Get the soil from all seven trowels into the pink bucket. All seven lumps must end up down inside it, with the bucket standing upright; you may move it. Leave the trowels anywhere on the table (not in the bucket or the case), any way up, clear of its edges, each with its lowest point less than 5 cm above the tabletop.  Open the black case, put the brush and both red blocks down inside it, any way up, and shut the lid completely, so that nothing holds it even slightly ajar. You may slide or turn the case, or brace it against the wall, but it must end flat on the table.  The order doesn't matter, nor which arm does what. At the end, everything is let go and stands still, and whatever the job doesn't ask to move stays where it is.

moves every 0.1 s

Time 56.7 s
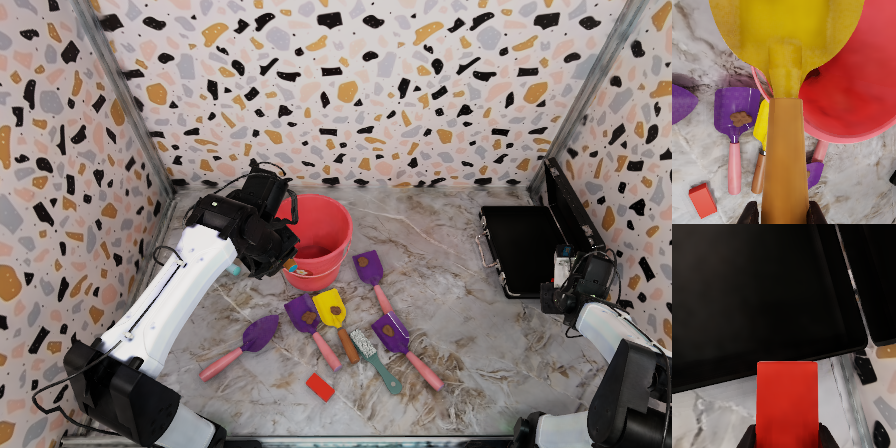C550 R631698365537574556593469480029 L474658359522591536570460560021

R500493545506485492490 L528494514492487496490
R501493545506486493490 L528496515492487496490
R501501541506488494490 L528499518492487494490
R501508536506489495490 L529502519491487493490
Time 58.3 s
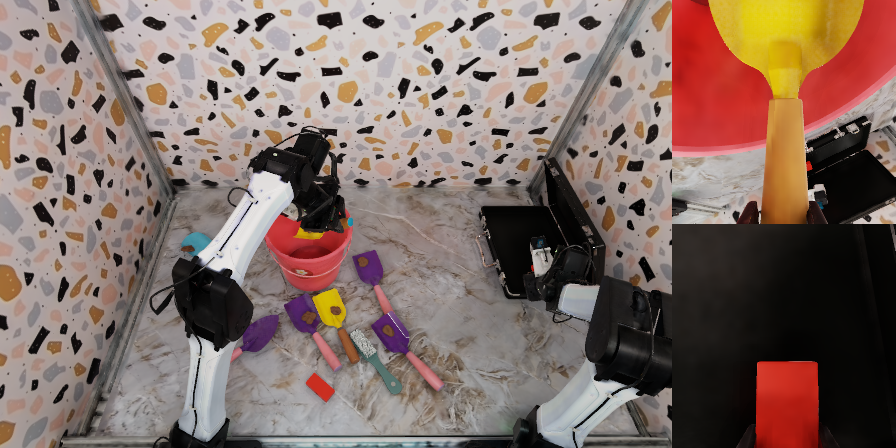C550 R633712383532570563592462495029 L502663385550585518523467591021

R495517495498498502490 L503521520489497486490
R494517494498498502490 L502520518488498484490
R494517493497498502490 L502517515489499483490
R494516492497498502490 L502514513490500484490
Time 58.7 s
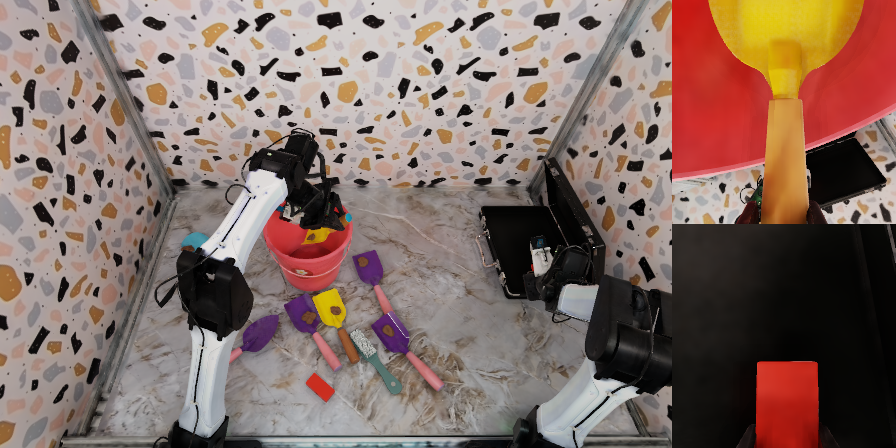C550 R633712383532570564592462495029 L502666390561578512516473595021

R494516492497498502516 L502512510489501481490
R494516492497498502516 L502513507487502479490
R494516492497498502514 L500515505487501481490
R493519490495498503500 L497518503486501484490
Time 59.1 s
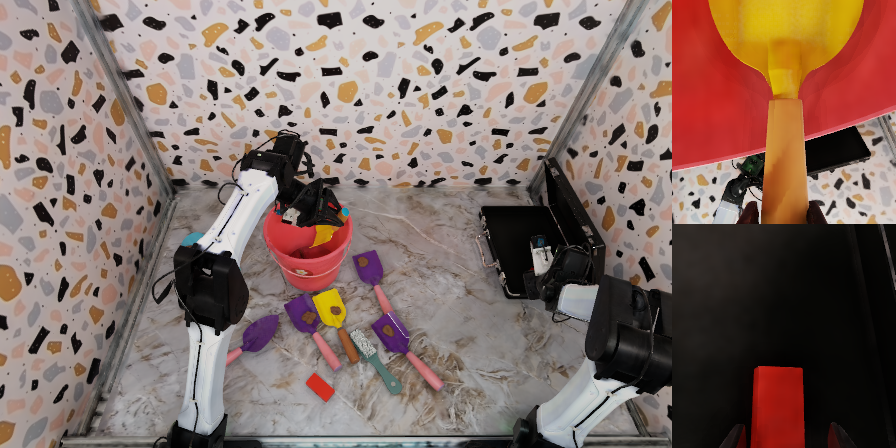C550 R633711384533568565592461494043 L502665392574567506512478597021

R493519490495498503500 L496519501487500487490
R493519490495498503500 L498518500489501491490
R493519490495498502500 L498517500491500494490
R493519490495498502500 L499514501493500496490
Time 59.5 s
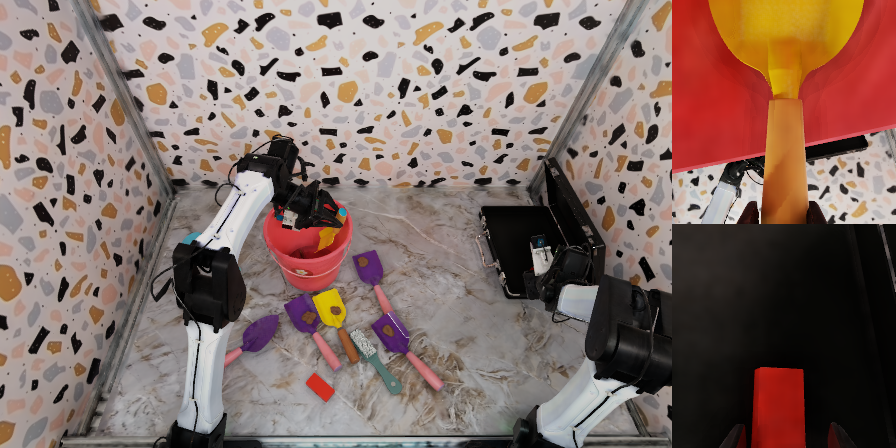C550 R633711384533568566592461494043 L501666392579561502511482598021

R494519489495498503500 L499515501494500498490
R494519489494498503500 L498516501494500498490
R493519489494498503500 L498516501494500499490
R494519489494498503500 L498516501494500499490
R494519489494498503500 L497516502494500499490
R494519489494498503500 L497516501494500499490
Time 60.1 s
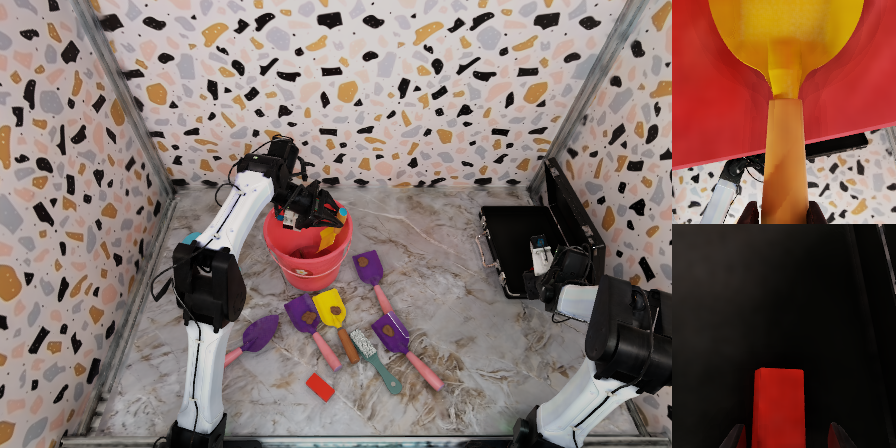C550 R633711384533568566592461494043 L502666392580560502511482598021

R494519489494498503500 L498516501495500499490
R494519489494498503500 L497515501495500499490
R494519489494498503500 L497515501495500499490
R495519488494499502500 L497515501495500499490
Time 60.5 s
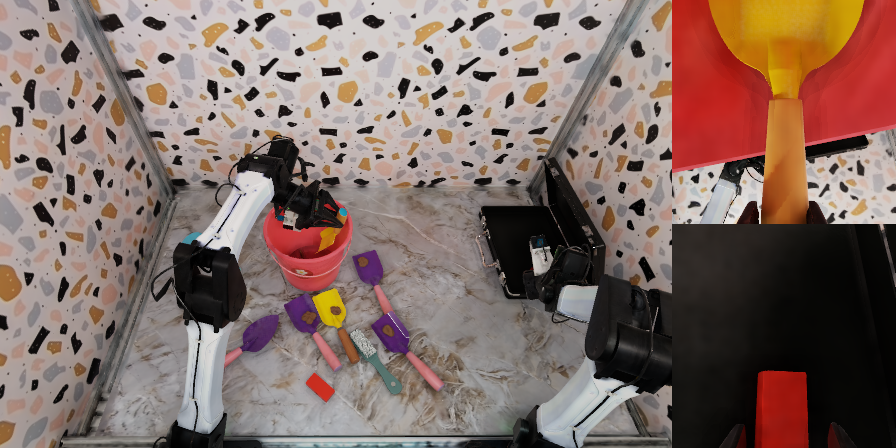C550 R633711384532567567592462495043 L502666392580560502511482598021

R495518488494499502500 L497515501495500499490
R496518488493499502500 L497515501495500499490
R496519487493500502500 L497515501495500499490
R496519487493500502500 L498512501496500500490
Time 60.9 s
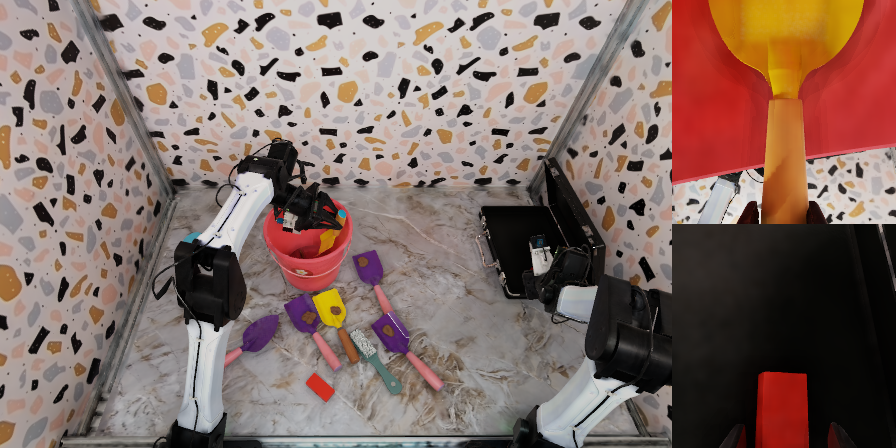C550 R632711385532567567592462495043 L501669392580560500510486598021

R496519487493500502500 L500507500
R496519487492500502500
R496519487492500502500
R496519487492500502500
R496519487492500502500 L500495497504500504490
R496519487492500502500 L499491495509501508490
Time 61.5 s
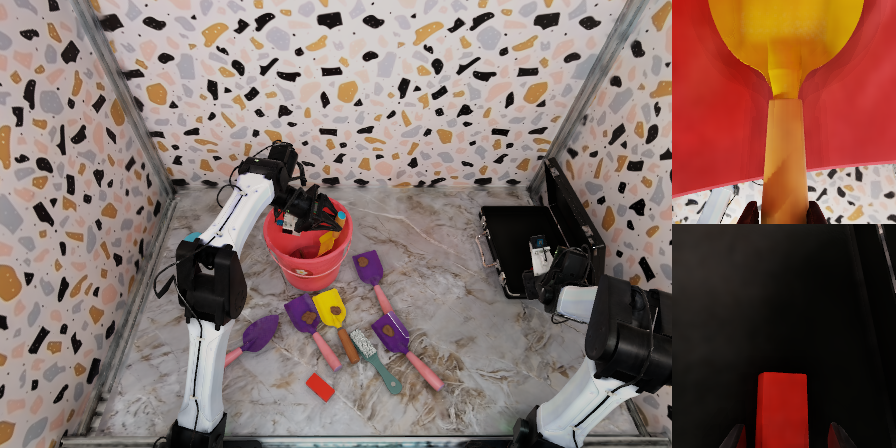C550 R632711385532567568592462495043 L501670392580560500510487599021

R496519487492500502500 L497485491514502513490
R496519487492500502500 L496474488519502516490
R496518488492500502500 L496462484524504518490
R496519487492500502500 L495458482525505519490
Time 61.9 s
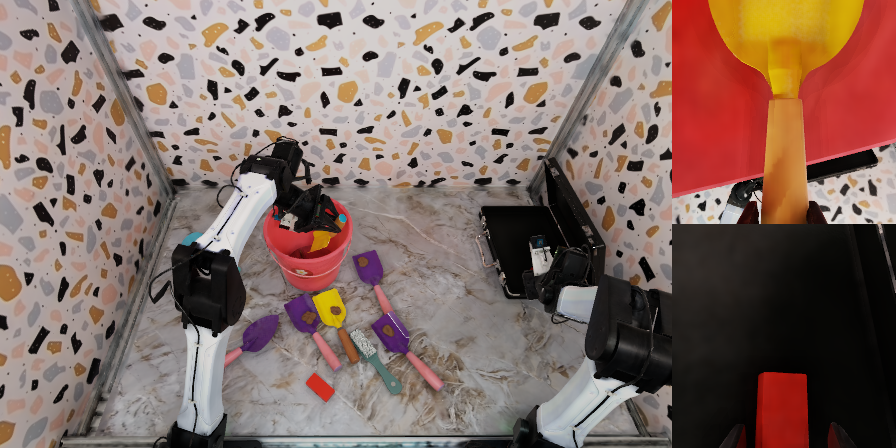C550 R632711385532567568592462495043 L500667390571570506515476596021

R496519487492500502500 L490460482525505520490
R496519487492500502500 L487466482524505521490
R496519487492500502500 L482469483524505522490
R496519487492500502500 L479469483524505522490
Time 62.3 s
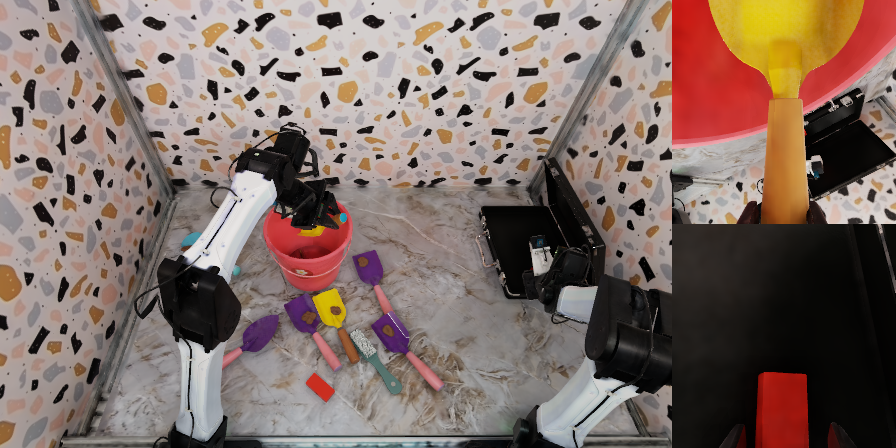C550 R632711385532567568592462495043 L499659385561577516525462589021

R496519487492500502500 L474470483524506523490
R496519487492500502500 L470472483524506523490
R496519487492500502500 L464479483523506523490
R496519487492500502500 L459484483521505523490
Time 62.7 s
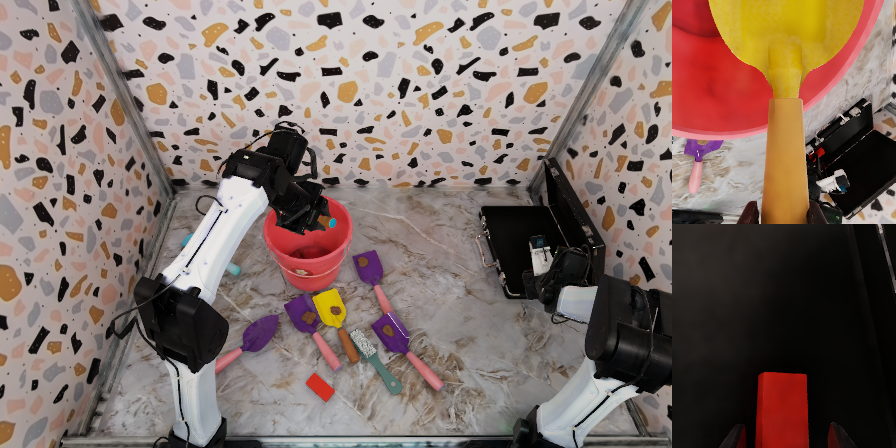C550 R632711385532567568592462495043 L493654379548584527539452579021

R496519487492500502500 L456492485519505522490
R496519487492500502500 L454497489518504521490
R496519487492500502500 L466497495515503516490
R496519487492500502500 L464500500513502514490
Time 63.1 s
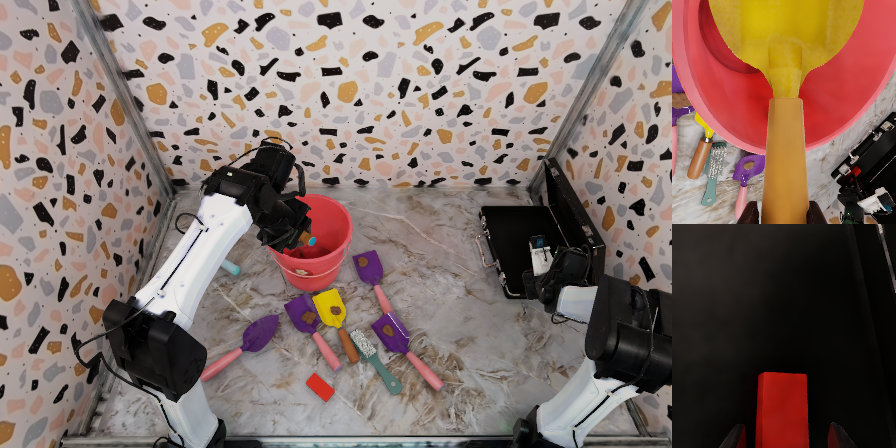C550 R632711385532567568592462495043 L481656371534588532553454571021

R496519487492500502500 L464504501513501514490
R496519487492500502500 L466504500511501513490
R496519487492500502500 L465505498511501513490
R496519487492500502500 L464505500511501513490
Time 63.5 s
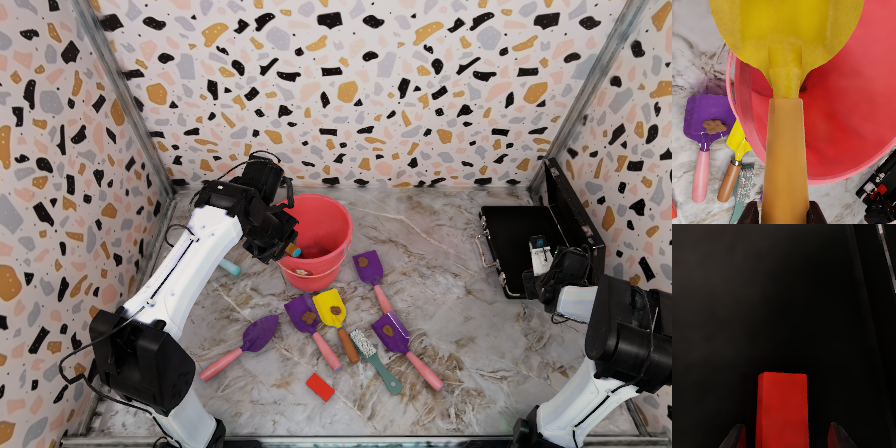C550 R632711385532567568592462495043 L472663369526591533558458570021

R496519487492500502500 L467505500510501512490
R496518488492500502500 L466507501510501513490
R496518487492500502500 L465510503511501513490
R496518487492500502500 L468507503510501512490
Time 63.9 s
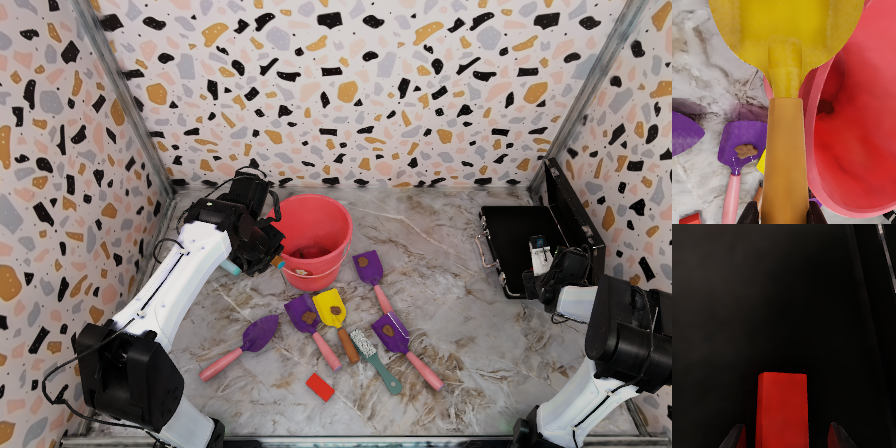C550 R632711385532567568592462495043 L463670366519592535562462568021

R496519487492500502500 L466512501508501513490
R496519487492500502500 L466513503509501514490
R496519487492500502500 L466512503510501514490
R496519487492500502500 L464512503510501515490
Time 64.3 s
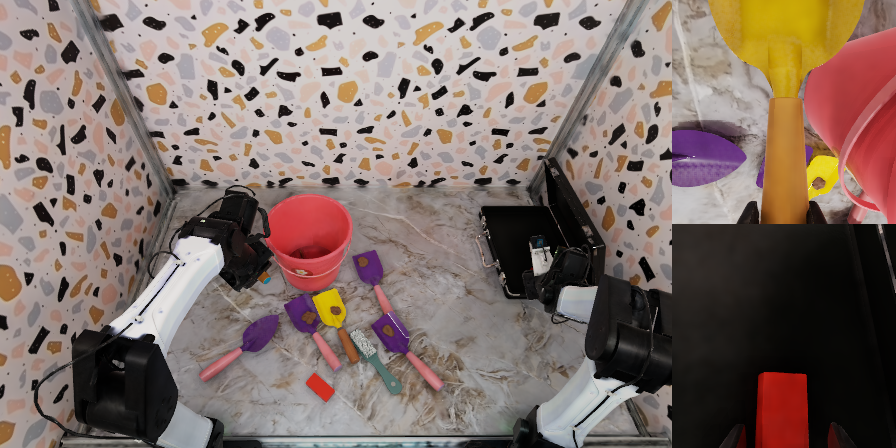C550 R632711385532567568592462495043 L455680363511594533566468568021

R496518487492500502500 L463512505510501515490
R496519487492500502500 L463514505509501515490
R494515483490500503500 L462516505509500515490
R492511478488500504500 L463517506509501516490
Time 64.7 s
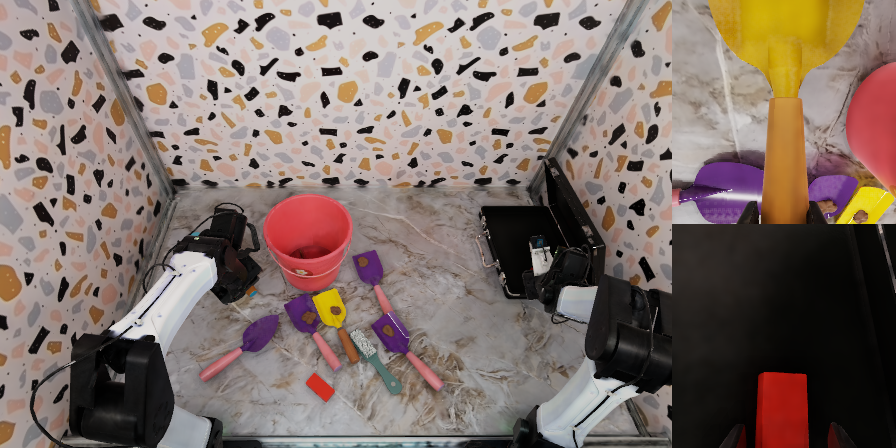C550 R632711384531567567592462495043 L446690361503594533569474567021

R490508475487500504500 L464515506510500515490
R487501472487499505500 L466517507509500515490
R486495472487499504500 L467518507509500514490
R485490474489499503500 L469518507508500513490
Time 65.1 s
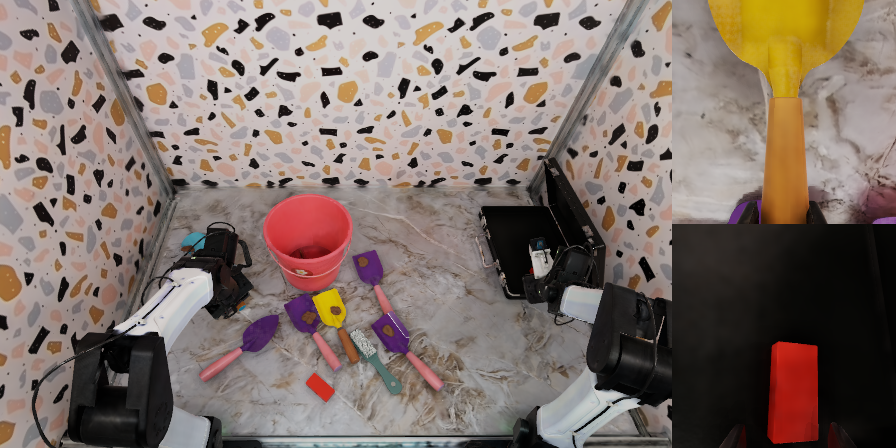C550 R630710379528574561594465498043 L438700359495594533571480567021

R479486475490499502500 L473521505507499512490
R475481476492499501500 L476525503505499511490
R477480480494499501500 L480523503504499510490
R474481480495500500500 L482521501501499509490
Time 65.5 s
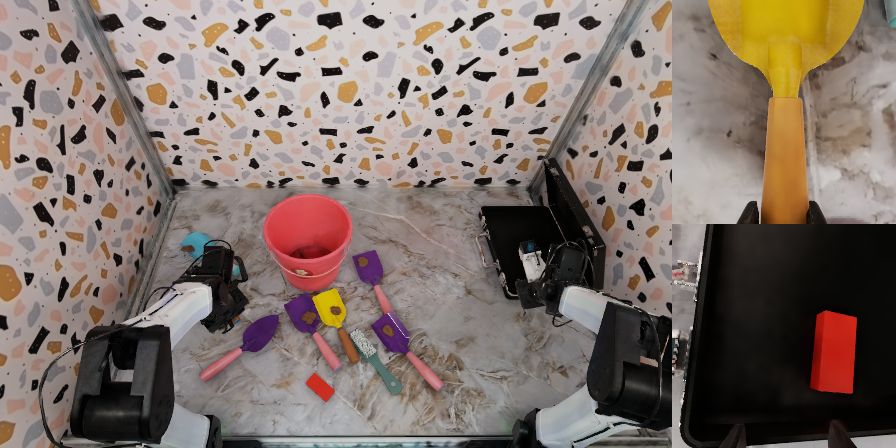C550 R621707372523580555595468507043 L434711356491594532572484568021

R471482482496500500500 L485517499500499508490
R468481484498499499500 L487516497499500508490
R468481484499499500507 L488512499500499507490
R469483484500500500507 L488507502502499507490
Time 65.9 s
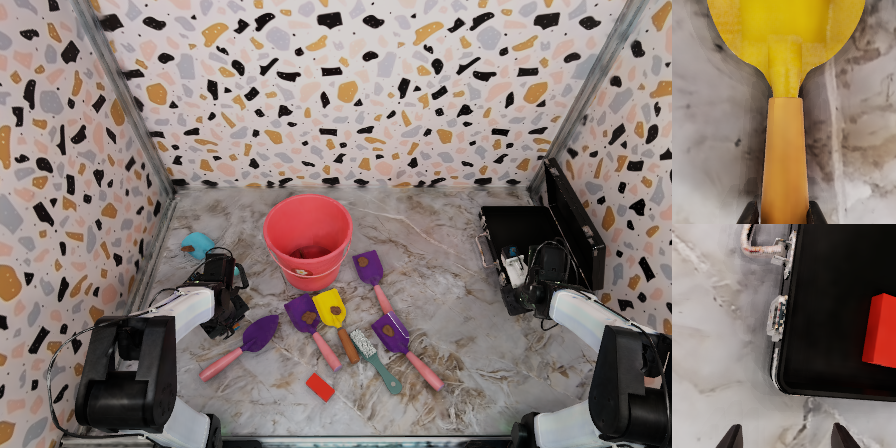C550 R610706367519584550594470514046 L433716354490595530572486568021

R467484484500500500500 L489507501501499507490
R479486490 L490506499500499506490
R479486491502502500500 L490506497499499506490
R476486490502501500500 L491505495498500505490
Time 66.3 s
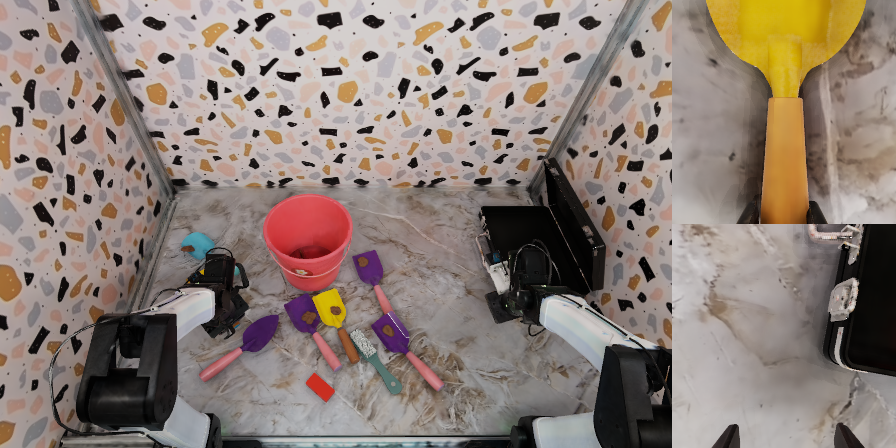C550 R599705362516587546594472520050 L432716356489594533572485567021

R467485488502499500500 L491505494498500505490
R477484493503501500500 L492505494497499505490
R479485493503502500500 L492505493497499505520
R476486492503501501500 L492504493497499505520
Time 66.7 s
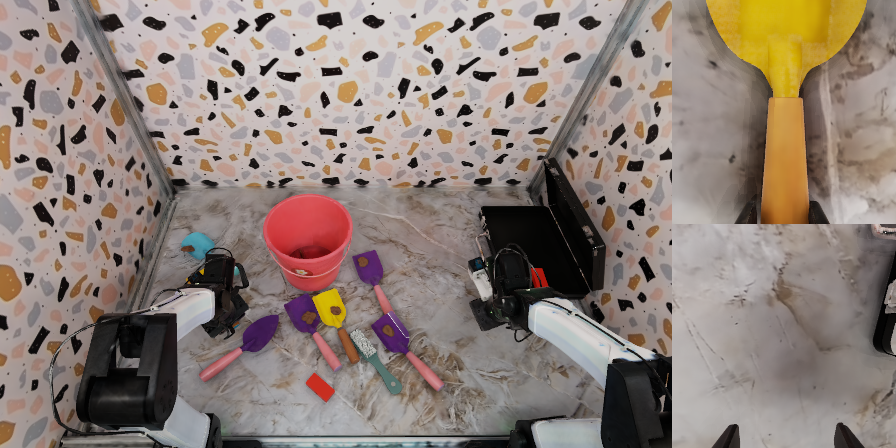C550 R589705357513589543593474526050 L432716356489594533573485567022

R466485491503499502500 L492504494497499505517
R476484496505501502500 L492502495498499505500
R476484496505501502500 L492501496499499505500
R473483496505501502500 L492501496499499505500
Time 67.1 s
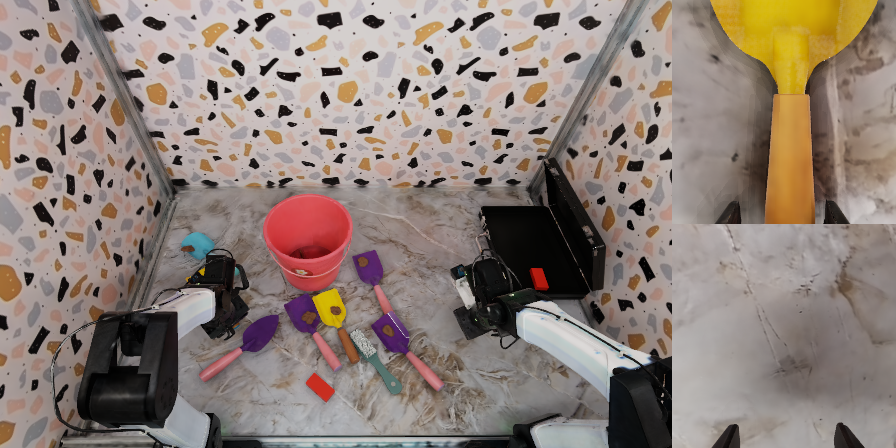C550 R577705351509591540591477534050 L432717356489594531573486567040

R463482494505498503500 L492501496499499505500
R473481499506500503500 L492500497499499505500
R473480501507501504500 L492496493497499505500
R469479502507501505500 L493493488496499505500
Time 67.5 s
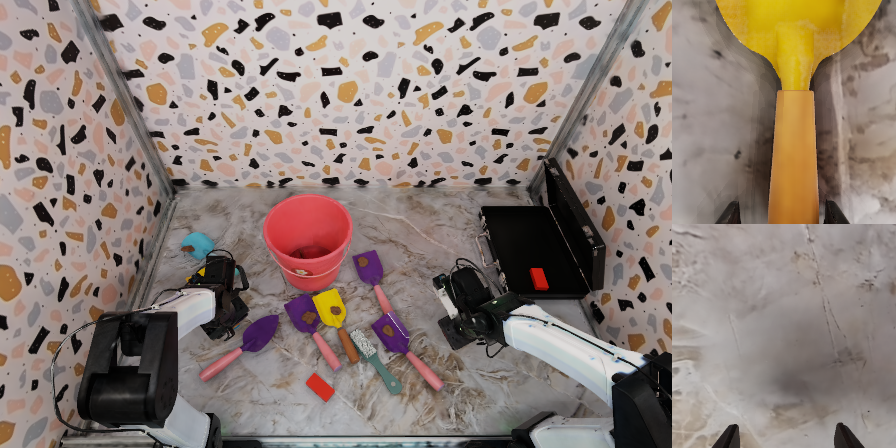C550 R567706346506593537589479540050 L432718355489595530573487567040

R459479499507498505500 L493489485494499505500
R468480503507500505500 L493488488496499505500
R469482502506500505500 L493482493498499505500
R467484499505500505500 L493476499501498505500
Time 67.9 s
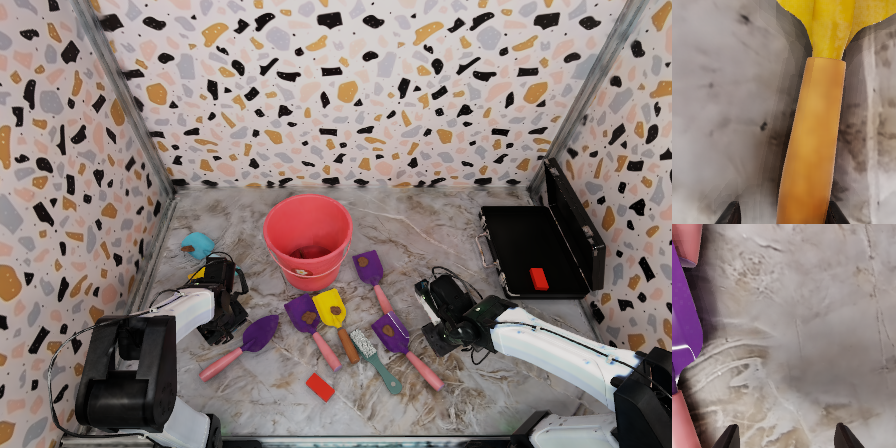C550 R557705342501593536587481546050 L432717350489596524573492568040

R458484496505498506500 L494471503502498505500
R465484500505499506500 L494474503502498505500
R465484500505500507500 L493476506502497505507
R462484498504499507500 L492476509503496505507
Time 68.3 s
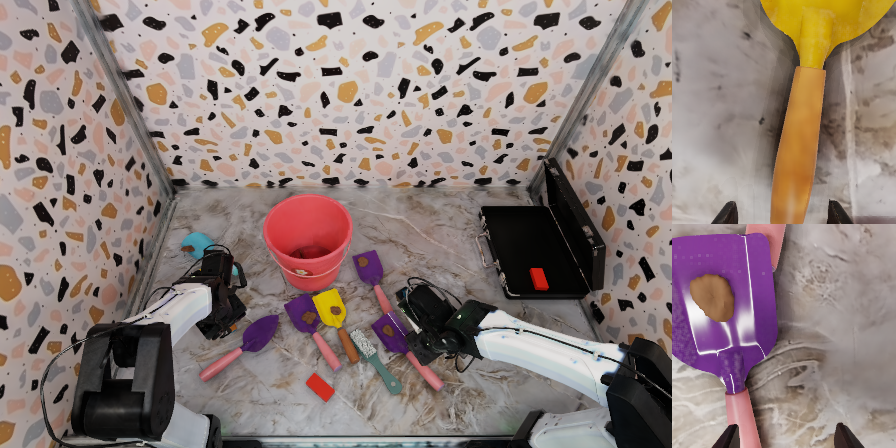C550 R547705337497594535584483551050 L432712351489596524572491569044

R454483494504496508500 L492474514504495505500
R462483497504498507500 L492477513504496505500
R462484496504498508500 L491481516503494505507
R459485494503498508500 L491485519501493505507
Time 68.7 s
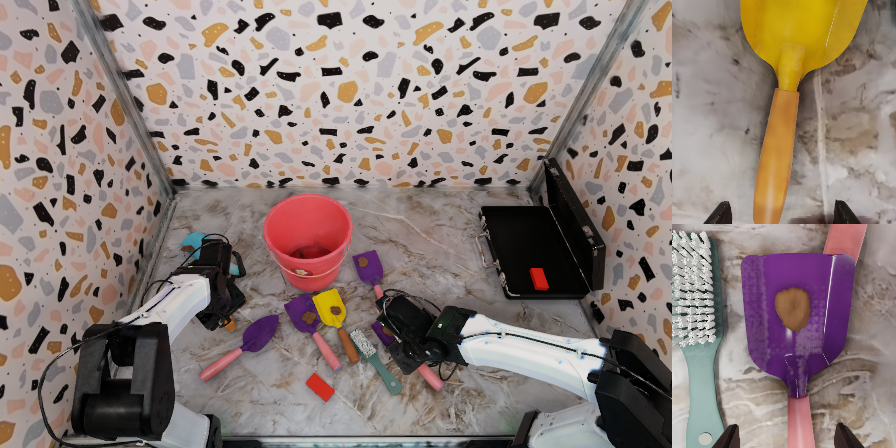C550 R536704333493594534581485557050 L432707356488596527570489570051

R452485490502496509500 L490486525501492505500
R459485495502498509500 L491488520501494505500
R459484494502498510500 L490490520500493506500
R457484492502497510500 L489491522499492506500
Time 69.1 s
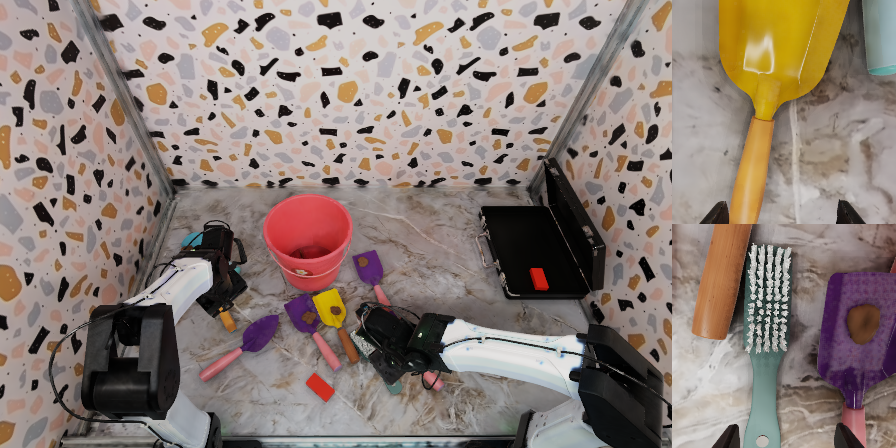C550 R527705329490594532578488562050 L432705362488596526567488573053

R449484488502495510500 L488491529499491506500
R456484493502497510500 L489492522499493506500
R456484493502497510500 L489492521499492506500
R454484491502497511500 L489492522499492507500
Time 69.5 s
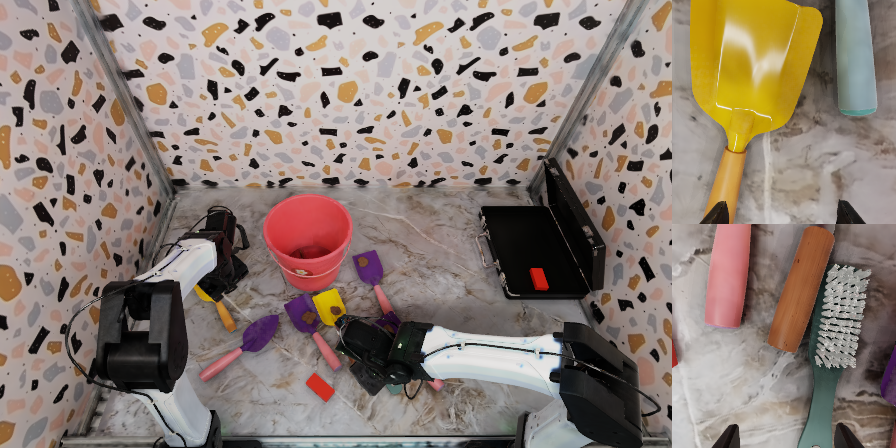C550 R517705323485595529573491567050 L431704371486596524563490577053

R449484488502495511500 L489492527498492507500
R455484491502496511500 L490493522499493507500
R460483494502498510500 L491492520500494506500
R464483496502499510500 L492492518501495506500
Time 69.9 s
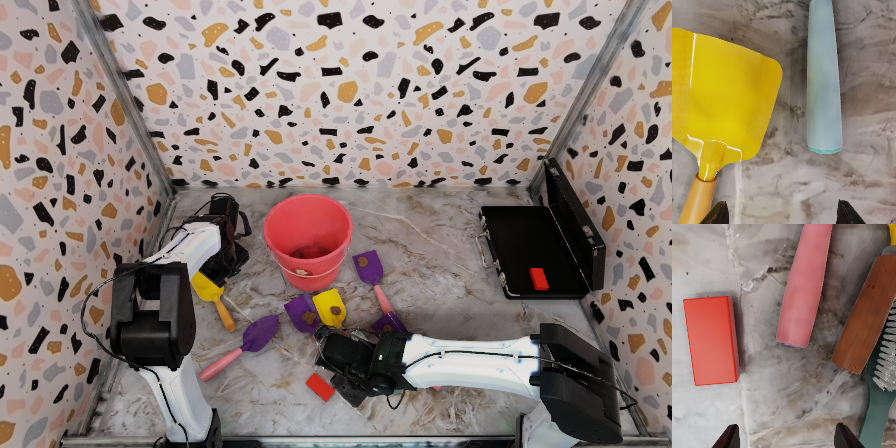C550 R506705318481594527569493572050 L430703380484596523558491581053

R465483496502498510500 L492491520502496506500
R469484496502499509500 L492492518502497506500
R471484498502499509500 L493493515502497506500
R473484499502500509500 L493493512502497506500
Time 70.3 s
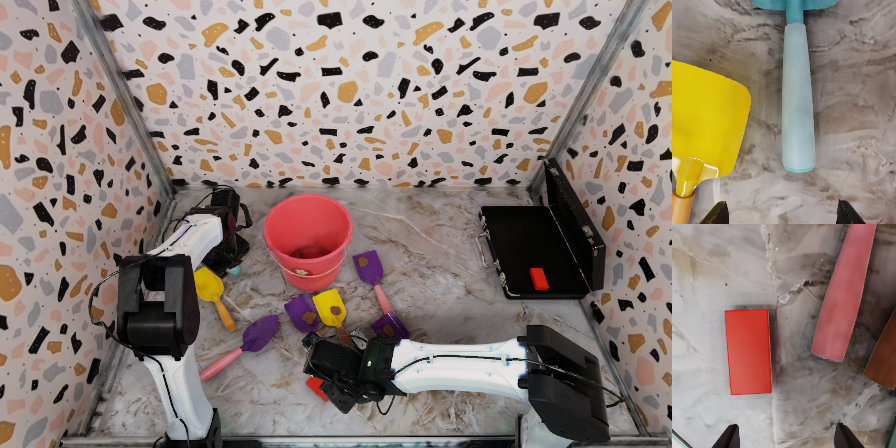C550 R501705315479594526566495575050 L430702386483596525557489581053

R475484500502500509500 L493494511501497506500
R476483500502500508500 L493494510501497506500
R475483500502500509500 L493493511501497506500
R475483500502500509500 L493494510501498506500
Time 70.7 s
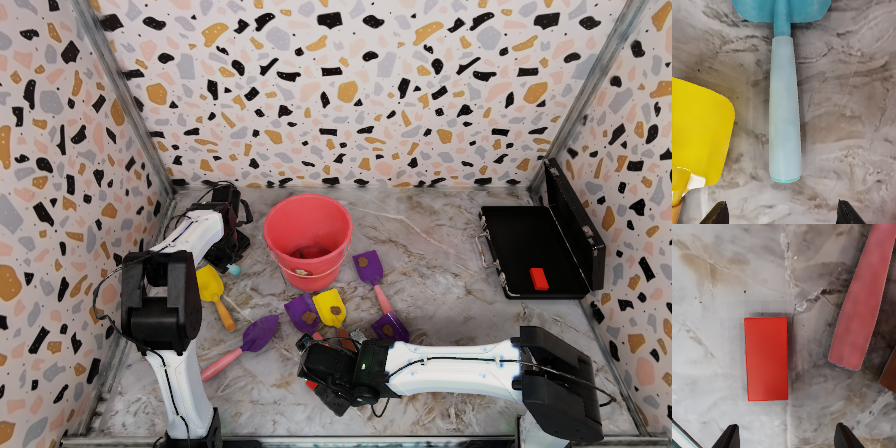C550 R498705314477594525565495576050 L430702389483595525556488582053

R478484501502500508500 L494494508501498506500
R480484503502501508500 L494495504501498506500
R482483504502501508500 L494495502501498507500
R484483504502501508500 L494495502501498506500
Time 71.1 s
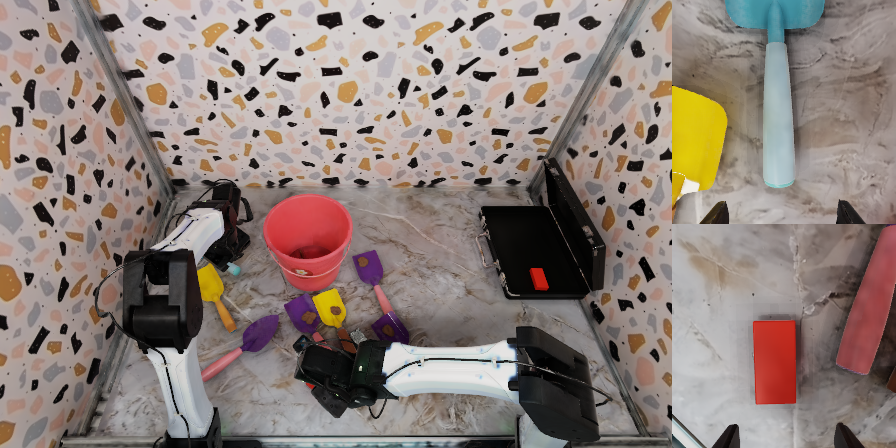C550 R497705313477594525565496576050 L429702390483595526556488582053

R484483504502501508500 L494495502501498506500
R484483504502501508500 L494495502501498506500
R484483504503501508500 L494495502501498506500
R484483504503501508500 L494495502500498506500
R485485504503501507500 L494495502500498506500
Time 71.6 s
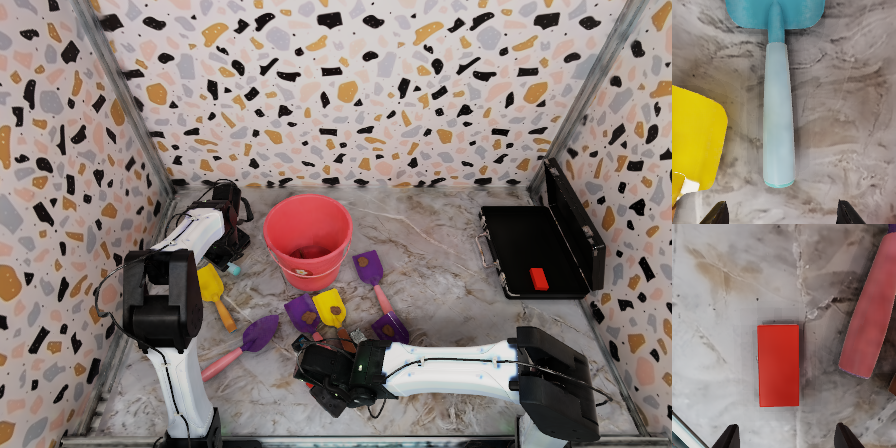C550 R496705313476594525565496576050 L429702390483595526556488582053

R487486503502501506500 L494495502501498506500
R488486504502501506500 L494495502501499506500
R489487503502501506500 L494495501501499506500
R490488503502501505500 L494495501501499506500
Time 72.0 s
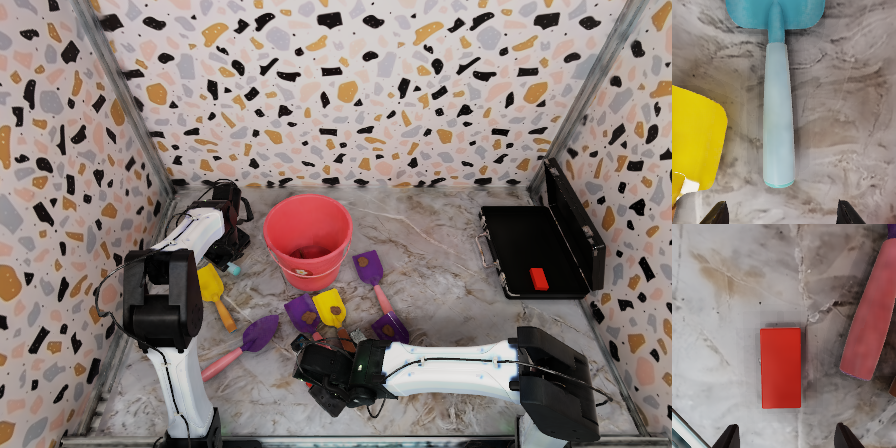C550 R495704313475594525565497576050 L429702390483595526556488582053

R490488503502501505500 L494495502501499506500
R490488503502501505500 L494495502501499506500
R490488503502501505500 L494495502501499506500
R490488503502501505500 L494495501501499506500
R491489503502501505500 L494495501501499506500
R494492503502501504500 L495495502501499505500
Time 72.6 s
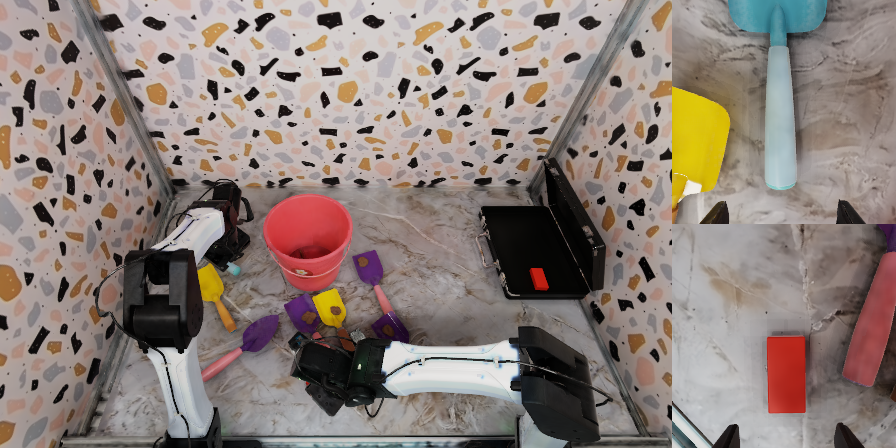C550 R493702314473593526565498576050 L429702390481595525556489582053

R496494502502501503500 L496495502501499505500
R498495502 L496495502501499505500
R498495502 L496495502501499504500
R499495503 L496496501501499504500
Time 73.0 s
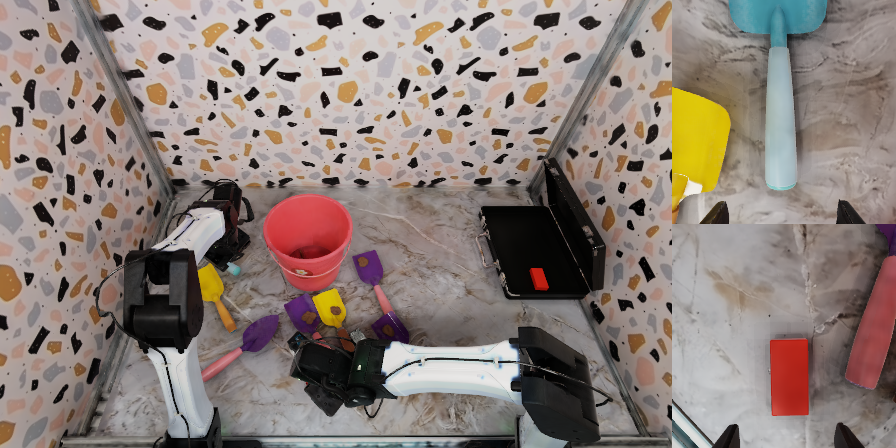C550 R493702314472593526565499576050 L429702390481595525556489582053

R499495503 L496496501501499504500
R499496503 L496496501501499504500
R499496502 L496496502501499504500
R496509506501501501496 L494510505501500504488
R493523510 L493525509501501503488
R494526510 L493527508500501503493
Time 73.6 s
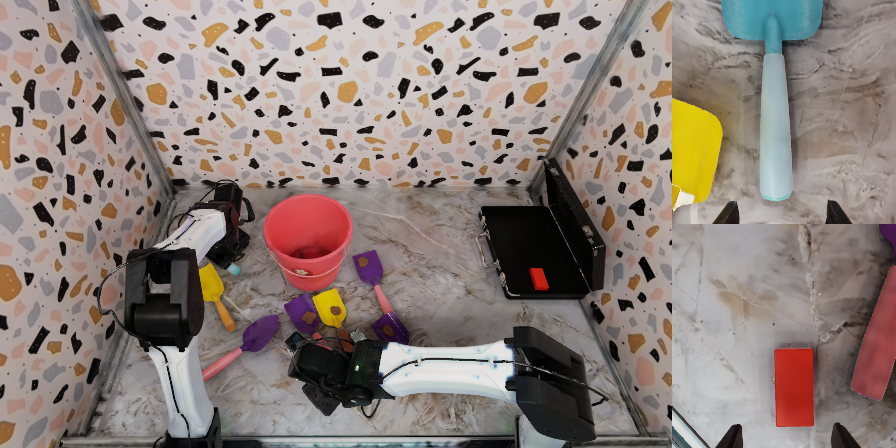C550 R491704314471592526565499576047 L429704392480594527556489582041

R496531510 L493532506499502503493
R499531510 L493529507500502503494
R499529510 L492525507501502503500
R500529509 L492524506501501503500
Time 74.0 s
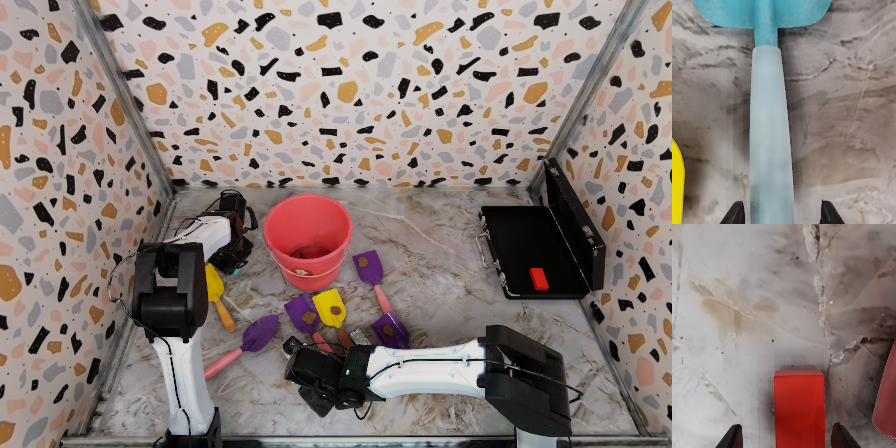C550 R489712316471592526566499575047 L429713393480594526557490581035

R502523507 L492519504
R503518506 L492514503
R505515506 L493511501
R506515505 L493511500
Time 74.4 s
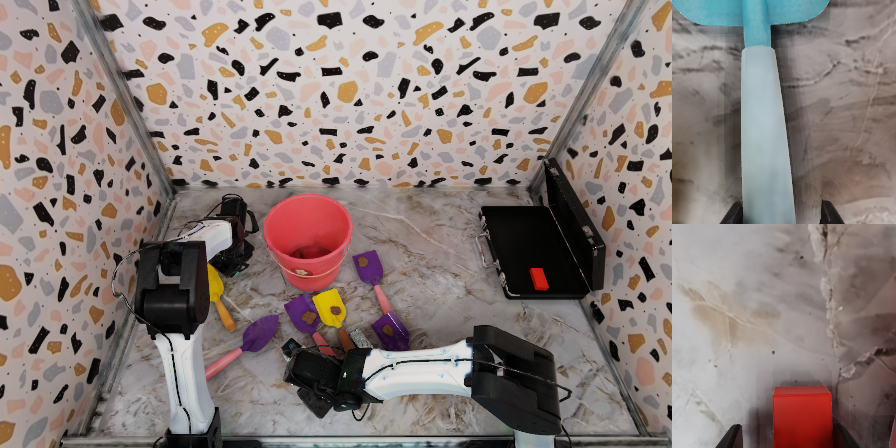C550 R487716316470591527566500575047 L428717394480594527558489581035

R507516505 L493511499
R508517504 L493512498
R508515504501500498489 L493510498499500502494
R508512504501500498489 L493509497499500502494
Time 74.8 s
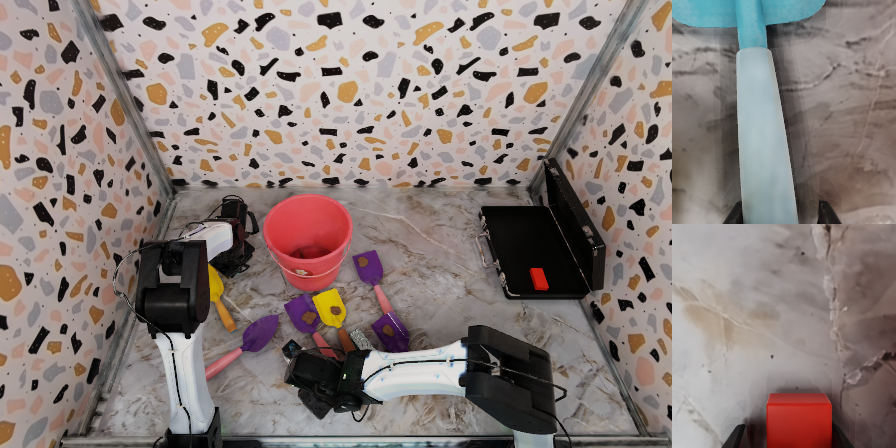C550 R487718316469591527566500575039 L428718395480594528558488581031

R508510504501500498478 L493509496498500502492
R508509504501500498484 L494508496498500502495
R509510504500500497471 L494508496498500502494
R509510504500500497472 L495508496498501502500
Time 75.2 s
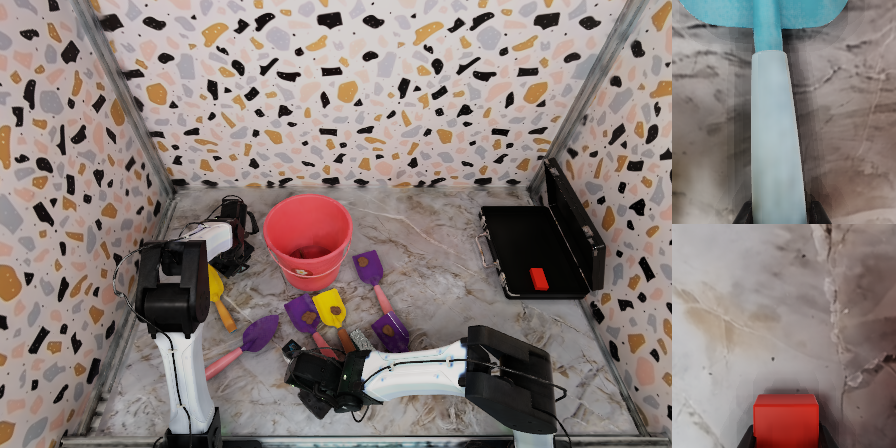C550 R487718316469591527566500575028 L428718395479594529557488581024

R509495504500500497472 L495508496498501502495
R509480504500500497490 L495508495498500502495
R509479504 L495508495498500502495
R507465504 L494508495498500502490
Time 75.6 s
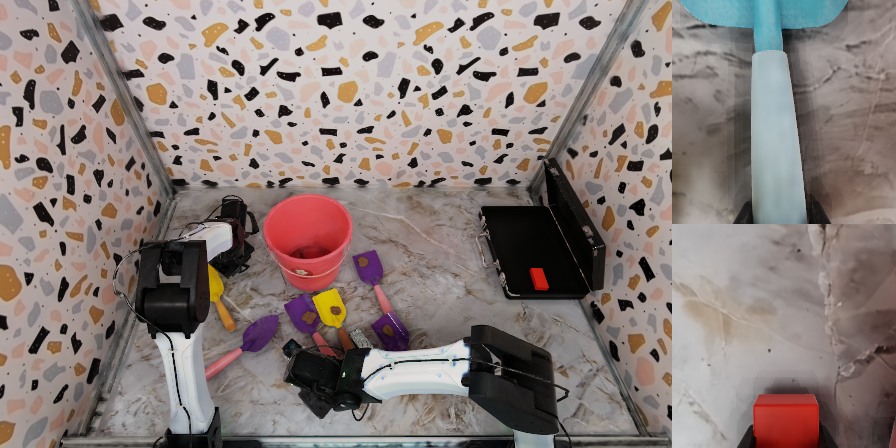C550 R488716316471592526566499575028 L428718395479594529558488581024

R505455504 L495508495
R505461505 L495508495
R506473505 L495496495
R509488504 L495486495
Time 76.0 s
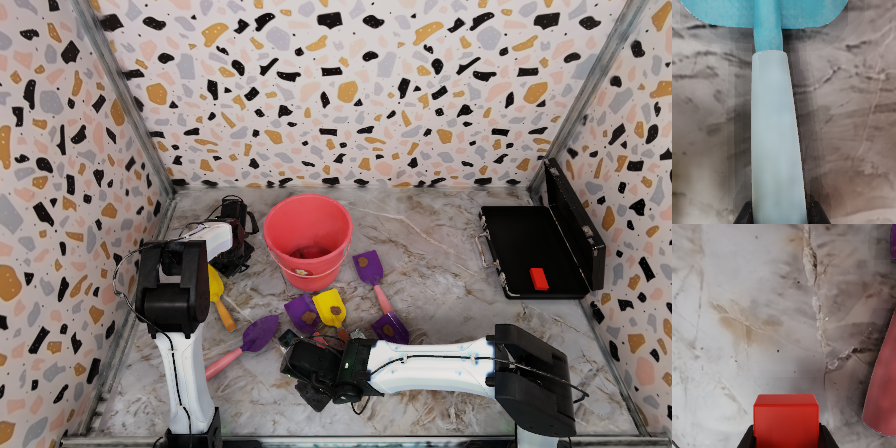C550 R487706317469591527566500575028 L428718395479594528558488581024

R510496503 L495478495
R507495504 L495478497
R505495504 L495473499
R505494504 L495469502
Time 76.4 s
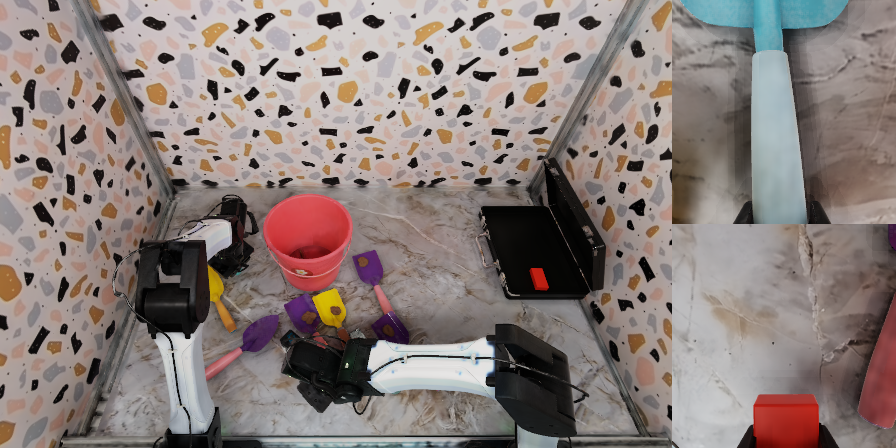C550 R488706316471592526566499575028 L428717393479595524558492581024

R504494505 L495466504503500502490
R504494504 L495465505504500502490
R504494504 L495466505504500502490
R504494504 L495469504504500502490
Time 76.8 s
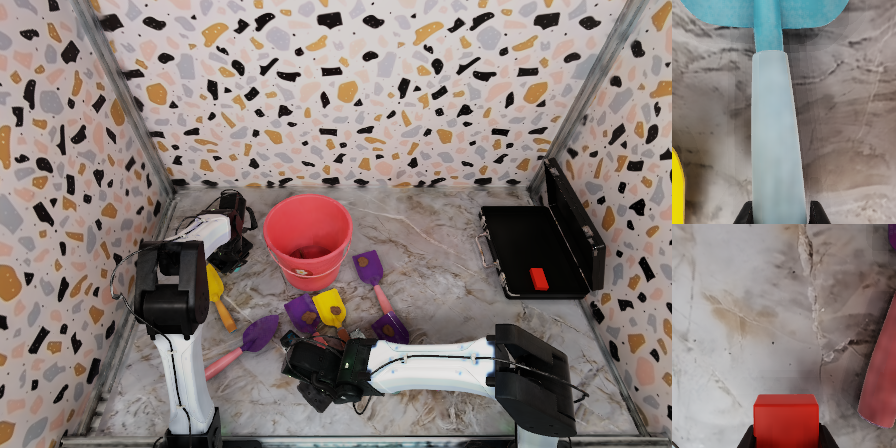C550 R488706316471592526566499575028 L428713393479595523558493581024

R504494504 L495470503504500502490
R504494504 L495470503504500502490
R504494504 L495470504505500502490
R503494503 L495472505505500502490
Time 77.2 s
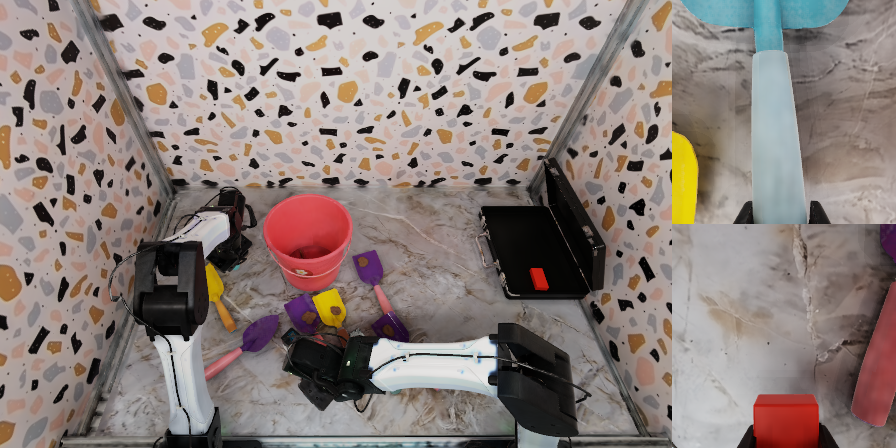C550 R489705317471592527566499575028 L428711392479595522558494581024

R502497501 L495475505505500502490
L495477505505500502490
L495478505505500502490
L495478506505500502490
L495478506505500502490
L495478506505500502490
L495478505505500502490
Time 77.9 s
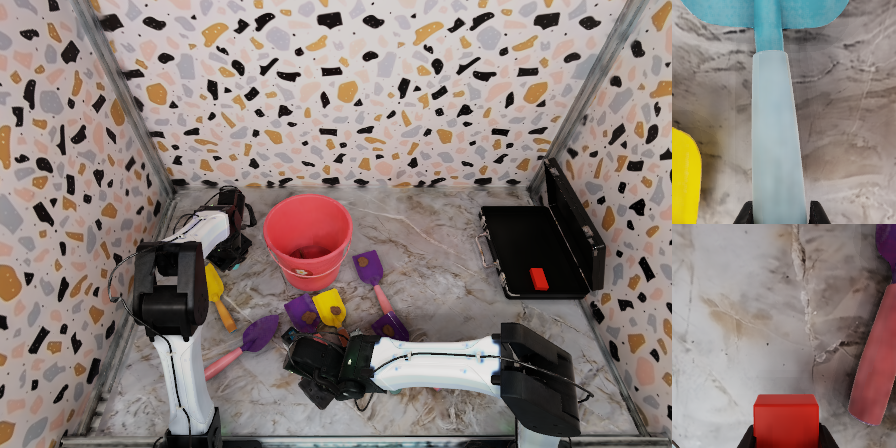C550 R489705317471592527566499575028 L428710392479595522558494581024

L495479505505500502490
L496480505505500502490
R502501500 L496484504504500502490
R502501500 L496485504503500501490
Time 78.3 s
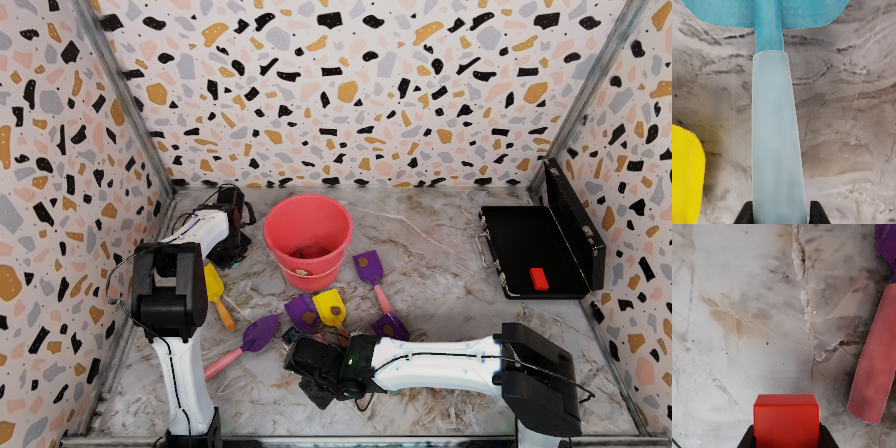C550 R489705317471592527566499575028 L428708393479595524558492581024

L495486504503500501490
L496486504503500502490
L496487503503500502490
L496488503503500502490
L496488503503500502490
L496488503503500502490
L496488503503500502490
L496488503503500501490
